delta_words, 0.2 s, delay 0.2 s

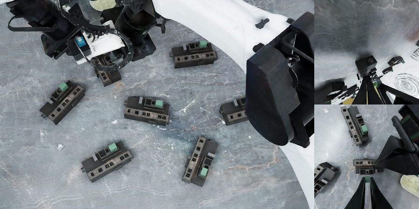R -77 636 363, -40 92 -4, -47 -17 87, 13. L -126 661 381, 55 83 -11, 76 -43 49, 0. Camera 701, 1 93 37, 100 -1 0

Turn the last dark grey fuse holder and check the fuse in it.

R left 1 down 7 near 4 tipaway 0 close 8 L left 10 down 26 near 12 tipnear 3 cw 1 tipleft 4
